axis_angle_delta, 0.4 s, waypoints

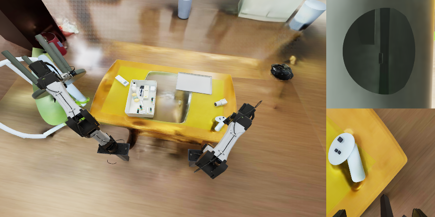R 154 -448 636, 25 -34 -91, -79 -62 1, 64. L 280 622 773, 48 54 -69, -47 -51 -72, 30. Camera -198 -32 1433, 48 2 -88, 8 -100 2

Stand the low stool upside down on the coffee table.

right position: 0.0 0.0 0.0; rotation: -0.81 -0.19 0.55 0.1; gripper: 6.5
left position: 12.2 -11.6 3.8; rotation: 0.29 -0.39 -0.88 25.2; gripper: 0.0
